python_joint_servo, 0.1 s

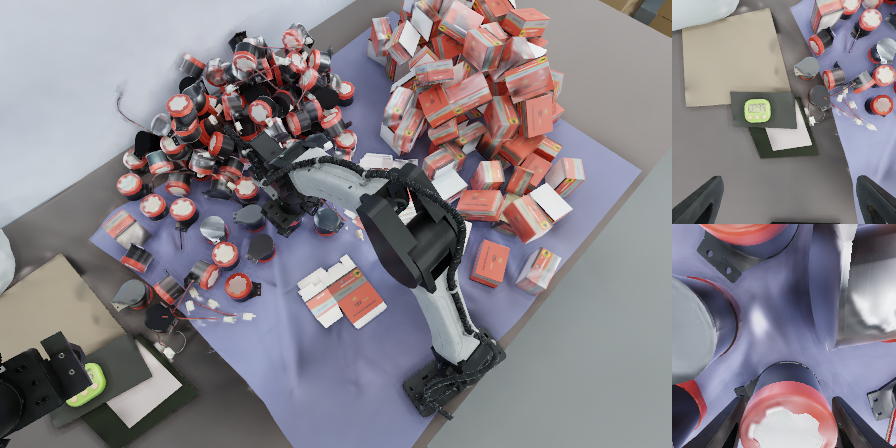R joints 13 123 93 -49 -1 -2, 439 -124 26, 18 6 -98, 26 -97 -1, 62. L joints 13 77 97 -83 5 12, 278 279 299, 46 1 -89, 0 -100 -2, 94. Camera 54 0 800, 37 -23 -90, -53 -85 0
right.servo_j([0.229, 2.155, 1.619, -0.851, -0.015, -0.030])
right.gripper.move(0.062)
left.servo_j([0.228, 1.348, 1.696, -1.447, 0.090, 0.212])
left.gripper.move(0.094)

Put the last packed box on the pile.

right.servo_j([0.227, 2.125, 1.658, -0.917, -0.015, -0.031])
right.gripper.move(0.061)
